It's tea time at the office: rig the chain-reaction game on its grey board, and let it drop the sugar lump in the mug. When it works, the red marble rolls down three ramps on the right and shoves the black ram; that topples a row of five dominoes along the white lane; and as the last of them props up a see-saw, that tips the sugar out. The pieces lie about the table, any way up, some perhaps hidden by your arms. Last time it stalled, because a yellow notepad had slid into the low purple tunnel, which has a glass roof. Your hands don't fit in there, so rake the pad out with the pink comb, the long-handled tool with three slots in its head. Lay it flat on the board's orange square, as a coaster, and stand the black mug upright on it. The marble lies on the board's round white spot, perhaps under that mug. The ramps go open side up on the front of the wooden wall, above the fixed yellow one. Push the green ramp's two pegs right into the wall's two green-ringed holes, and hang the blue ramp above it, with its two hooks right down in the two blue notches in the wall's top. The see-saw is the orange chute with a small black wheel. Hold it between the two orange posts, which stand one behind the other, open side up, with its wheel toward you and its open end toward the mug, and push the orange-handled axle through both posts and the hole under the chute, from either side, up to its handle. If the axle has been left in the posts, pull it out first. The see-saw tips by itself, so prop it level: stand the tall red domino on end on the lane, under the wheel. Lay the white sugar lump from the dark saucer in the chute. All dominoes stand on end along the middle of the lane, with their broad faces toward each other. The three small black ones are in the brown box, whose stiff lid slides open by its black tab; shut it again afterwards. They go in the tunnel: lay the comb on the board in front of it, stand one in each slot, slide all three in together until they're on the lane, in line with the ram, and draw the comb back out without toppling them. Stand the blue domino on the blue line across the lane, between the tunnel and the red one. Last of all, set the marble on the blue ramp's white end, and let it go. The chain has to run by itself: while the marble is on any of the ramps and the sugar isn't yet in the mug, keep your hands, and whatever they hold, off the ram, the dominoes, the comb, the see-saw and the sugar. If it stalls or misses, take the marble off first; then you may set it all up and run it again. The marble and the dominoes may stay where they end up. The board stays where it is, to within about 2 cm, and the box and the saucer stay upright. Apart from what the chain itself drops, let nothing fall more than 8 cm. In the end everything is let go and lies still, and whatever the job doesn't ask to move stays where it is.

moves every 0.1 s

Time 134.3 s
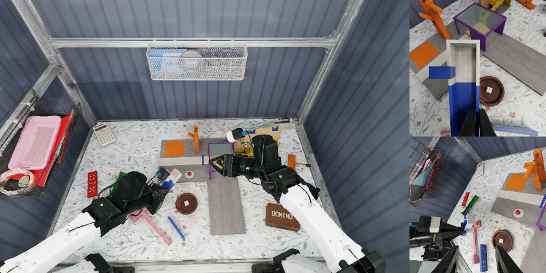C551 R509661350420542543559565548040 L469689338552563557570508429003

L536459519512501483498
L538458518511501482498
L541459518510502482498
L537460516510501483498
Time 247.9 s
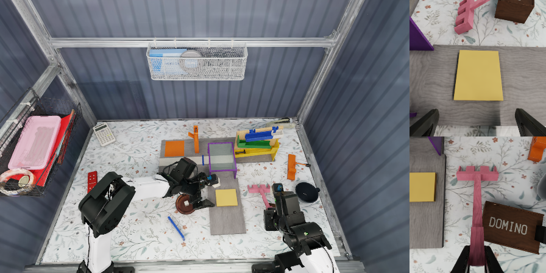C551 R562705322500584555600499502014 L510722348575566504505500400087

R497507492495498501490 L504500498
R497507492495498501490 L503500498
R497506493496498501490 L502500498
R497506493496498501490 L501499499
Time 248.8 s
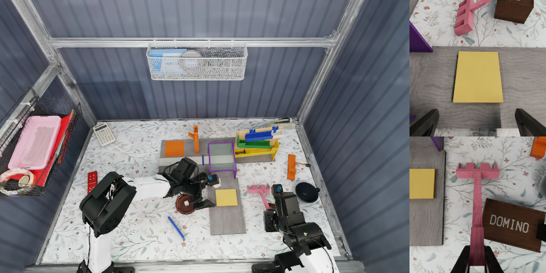C551 R562706321499585553600499503014 L510722348575566504505500400087

R498503496497499501490 L501499499
R498503496 L501499498
R498503496 L501499498
R498503497 L501499499
R498503497 L501499498
R498503497 L501499498
R498503497 L501499498
R498503497 L501499498
R498503497 L501499498
R498502497
R498502497
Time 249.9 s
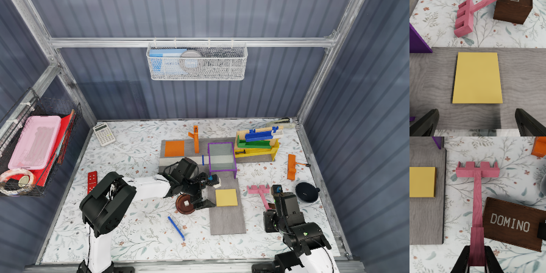C551 R562706321499585553600499503014 L511722347575566503504500400087

R498502498
R498502498
R498502498
R498502498
R498502498
R498502498 L508505502501499500500
R499502498 L514509502501498499500
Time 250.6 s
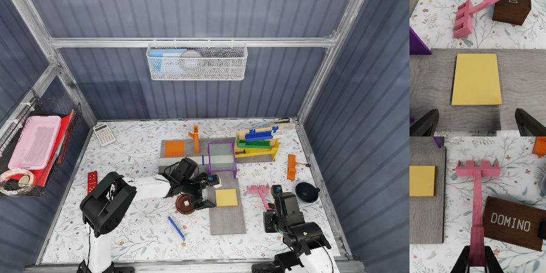C551 R562706321499585552600499503014 L512722347576565503503500400087

R499501498 L516511504501497499500
L515511506501497500500
L512507510502496500500
L511504511503496500500
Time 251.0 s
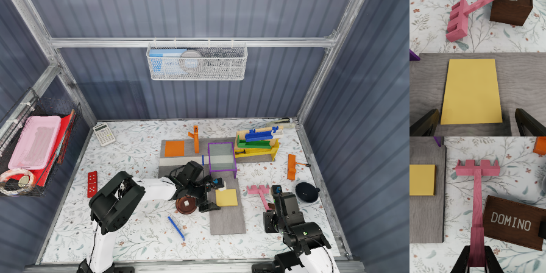C551 R562706320499586552600499504014 L517726346577564502502500400087

L507504510503496500500
L506506508502497501500
L505508507501497502500
L505508506501497502500
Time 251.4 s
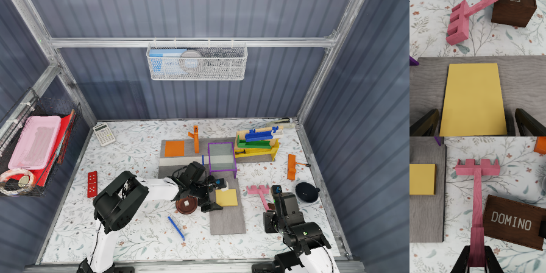C551 R562707320498586551600500504014 L519727346577563502502501400087

L505508505501497502500
L503507505501497502500
L501505506501497502500
L500503507501497502500
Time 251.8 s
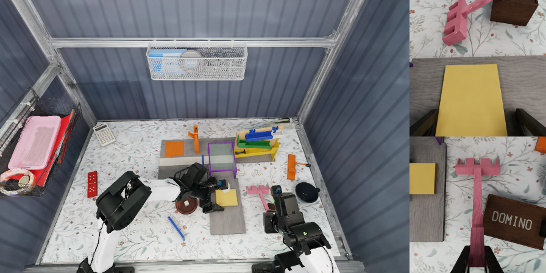C551 R562707320498586551600500504014 L520728346577564502501501400087

L499502507501496502500
L499502507501496502500
R500499502 L498503506500497502500
R500499502 L499503506500497502500
R500499502 L499503506500497502500
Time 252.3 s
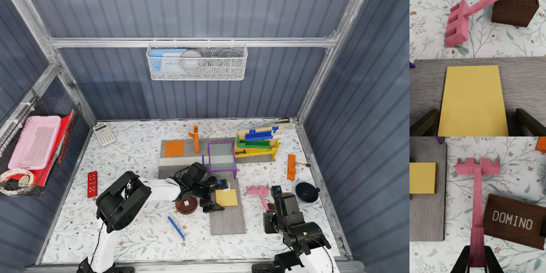C551 R562707320498586551600500504014 L520728346577563502501502400087

L498504505500497502500
R500499502 L498505505500497502500
R500499502 L497505504500497502500
R500499502 L497505504500497502500
R500499502 L497505504500497502500
R500499502 L497505504500497502495
L497505504500497502495
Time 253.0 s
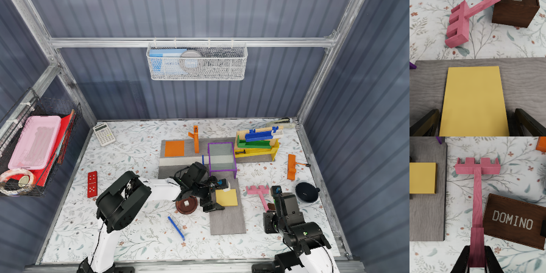C551 R562707320498586551600500504014 L521728347577564502502502400084

R500499502 L497505504500497502490
L498504503500497502490
L498503502500498501490
L499502502500499501490
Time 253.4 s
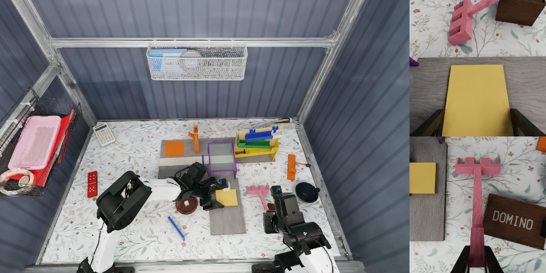C551 R562707320498586551600500504014 L520728347576564504503502400073

L499502501499499501490
L499502501499499501495
L499502501499499501495
L495494501499497502495
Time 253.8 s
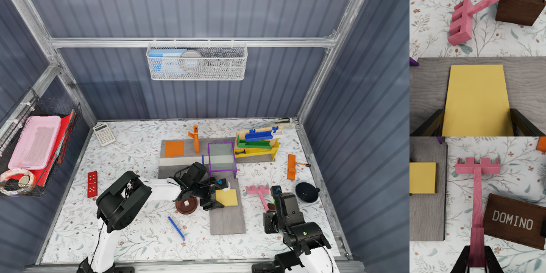C551 R562707320498586550600500504014 L520728347576564504503502400073

L491485501498494504505
L486474498500490502500
L482462496502486500500
L473465487503483498500
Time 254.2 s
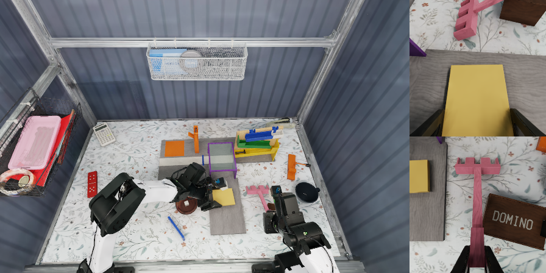C551 R562707320498586550600500504014 L516725346574567510512501401073

L470471482503481496500
L474480485503483496500
L470484496503481496500
L467482507504479495500
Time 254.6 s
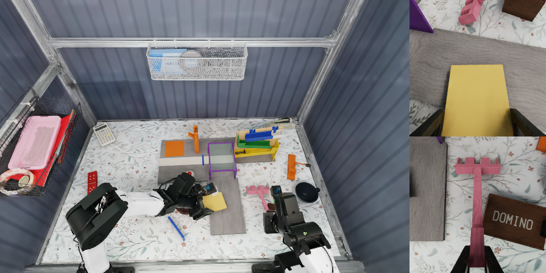C551 R562707320498586550600500504014 L505724339570568521528500404073

L472481510504482495500
L470479514504481495500
L466479520505479495500
L458481524504477496500
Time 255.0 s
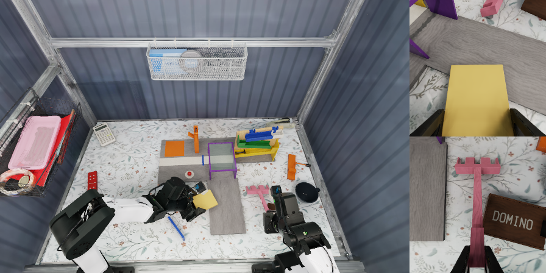C551 R562707320498586550600500504014 L495722340566568533545500410073

L456482528504477496500
L468483526504482496500
L472481529504483497500
L473479531504483497500
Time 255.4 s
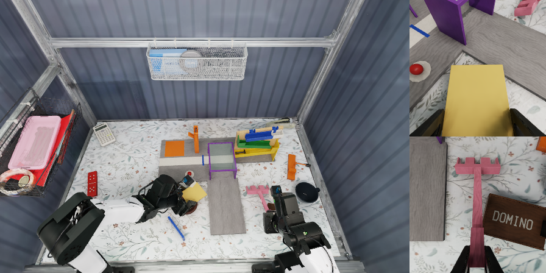C551 R562707320498586550600500504014 L485721347559567545560500420073

L472477534505483497500
L469482537504482498500
L469487539502481499500
L470491538501481500500
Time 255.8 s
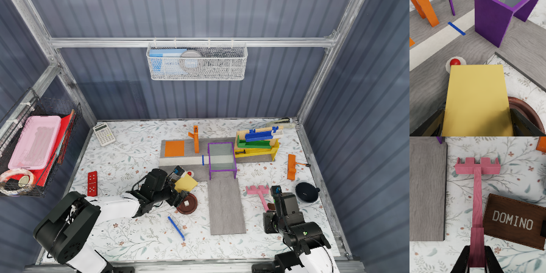C551 R562707320498586550600500504014 L476719357551567555573500432073

L471493540501480500500
L471495540501480501500
L471494541501480501500
L472491544501479500500
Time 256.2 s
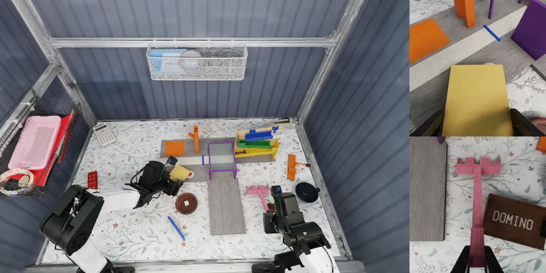C551 R562707320498586550600500504014 L469719368539568562585501447073

L474490547502478500500
L476491543501479500500
L479493544501478501500
L480494545500477501500
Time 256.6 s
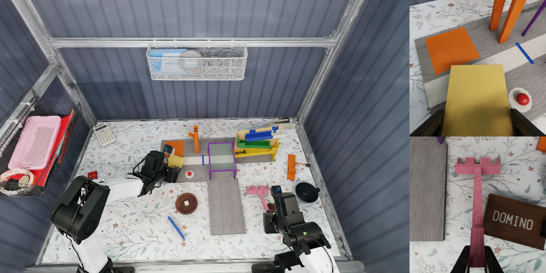C551 R562707320498586550600500504014 L465718382526568569593501464073

L482494540501479501500
L489494539501479501500
L496493539502479502500
L500493536502481502500
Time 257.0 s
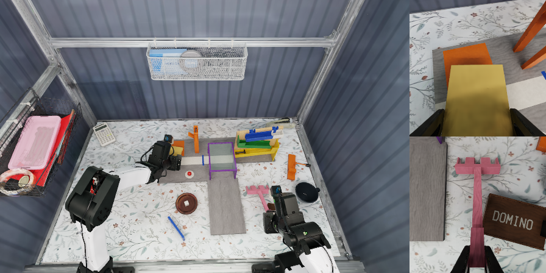C551 R562707320498586550600500504014 L464718395513567573598501482073

L505491534504483501500
L507491528504486500500
L508491528505488500500
L506490525505490500500
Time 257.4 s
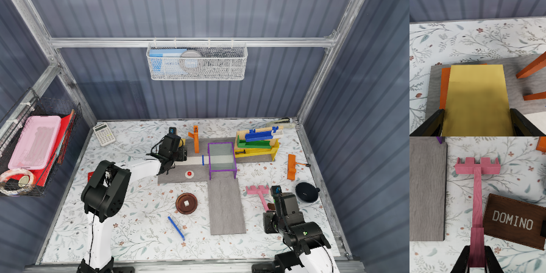C551 R562707320498586550600500504014 L469717405505564576600501493073

L501492515503492501500
L495498509502494501500
L492503504501495502500
L491507504501495502500
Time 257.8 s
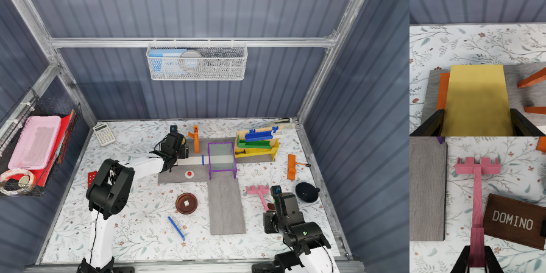C551 R562707320498586550600500504014 L469718407502564577600501497073

L491507505501496502500
L490505506501496501500
L491502506502496501500
L492500506503496500500
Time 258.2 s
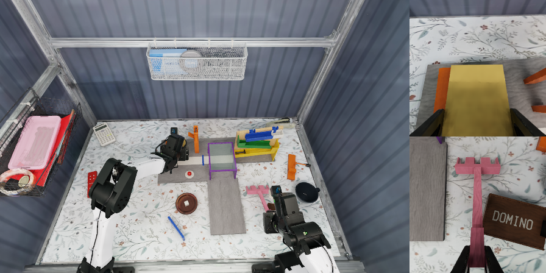C551 R562707320498586550600500504014 L469722407501566575600502497073

L491500507503496500500
L491499507503496501500
L491498506503496501500
L491496506503496501500
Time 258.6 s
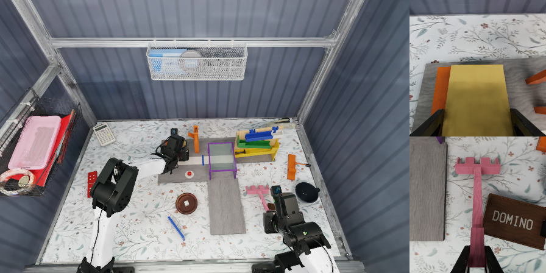C551 R562707320498586550600500504014 L469723407500565576600502498073

L491495506503497501500
L491494506503497501500
L491495505503497501500
L491495505503497501500
L491495505502497501500
L491495505502497501500
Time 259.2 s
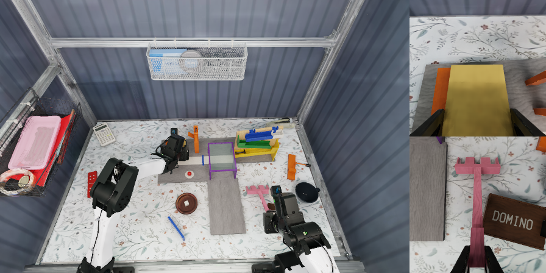C551 R562707320498586550600500504014 L469723408500565576600501498073

L491496505502497501500
L491496505502497501500
L491496505502497501500
L491496505502497501500
L491495505502497501500
L492496504502497501500
L494496503502498501500
L497496503
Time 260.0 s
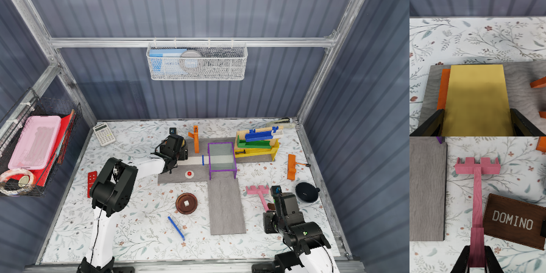C551 R562707320498586550600500504014 L467722408499565576600502500073

L498496502
L497497502
L493500505502497500500
L489503507502496499500
L489503507502496499500
